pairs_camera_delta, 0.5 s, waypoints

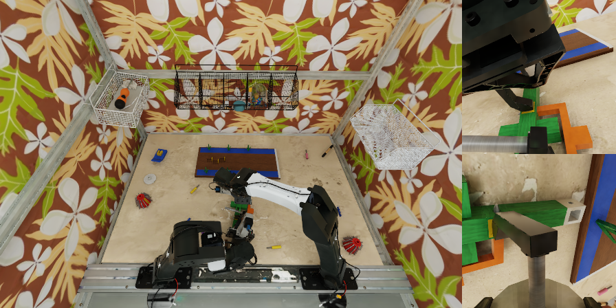R 65 162 869, 21 19 96, 4 -98 18, 60. L 47 259 829, 16 -69 71, 95 29 7, 11. Camera 874, 1 -63 -78

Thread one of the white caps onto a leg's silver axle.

R: position x=-5 y=+2 z=+2 rotation rx=-0.3 ry=-1.0 rz=+0.7 grip=-4 | L: position x=-2 y=+4 z=+3 rotation rx=-0.5 ry=-1.2 rz=+1.6 grip=-4
